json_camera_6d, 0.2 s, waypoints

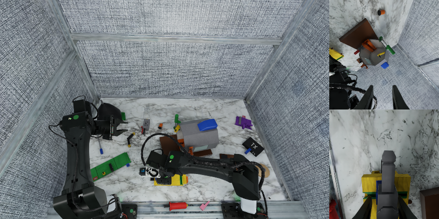R -20 340 798, -23 58 78, 0 -80 60, 37. L -175 77 706, 68 5 73, 2 -100 5, 28. Camera 900, 3 -63 -78
{"right": {"position": [-0.020, 0.340, 0.798], "rotation": [-0.972, -0.142, -0.186, 0.003, -0.802, 0.597], "gripper": 0.037}, "left": {"position": [-0.175, 0.077, 0.706], "rotation": [-0.731, 0.025, 0.682, 0.017, -0.998, 0.054], "gripper": 0.028}}

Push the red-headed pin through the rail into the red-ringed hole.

{"right": {"position": [-0.019, 0.333, 0.788], "rotation": [-0.970, -0.146, -0.194, 0.003, -0.805, 0.593], "gripper": 0.037}, "left": {"position": [-0.175, 0.076, 0.706], "rotation": [-0.730, 0.024, 0.683, 0.017, -0.998, 0.053], "gripper": 0.028}}
